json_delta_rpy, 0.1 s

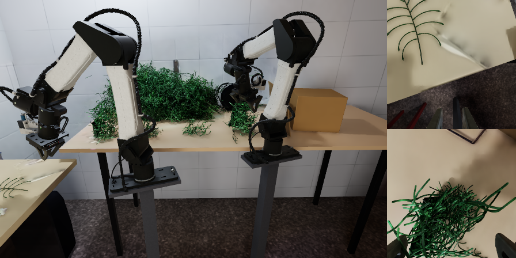R 252 -271 185, 17 -35 -92, -97 -20 -10, 93. L 188 528 115, 24 31 -92, 79 -61 0, 22. Camera -587 265 471, 88 -29 -38, -32 -95 -1

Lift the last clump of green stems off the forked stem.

{"right": {"position": {"x": -0.2, "y": -0.1, "z": -4.5}, "rotation": {"roll": 0.1, "pitch": -0.2, "yaw": -0.1}, "grip": 1.00}, "left": {"position": {"x": 3.0, "y": -25.5, "z": 2.7}, "rotation": {"roll": 0.0, "pitch": 0.0, "yaw": -2.7}, "grip": 0.29}}
